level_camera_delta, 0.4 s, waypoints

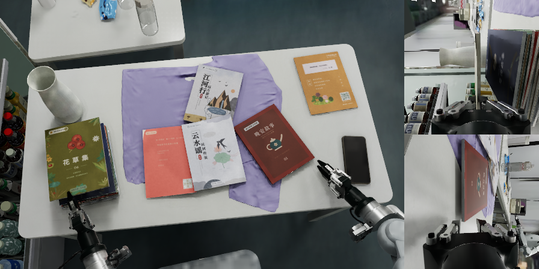R 372 1094 294, -48 40 78, -22 -92 33, 30. L -374 1008 185, -49 10 87, 5 100 -8, 6. Camera 1133, 0 94 34, 100 0 0

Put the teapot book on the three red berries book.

R493520511505499504499 L502532496499500499494
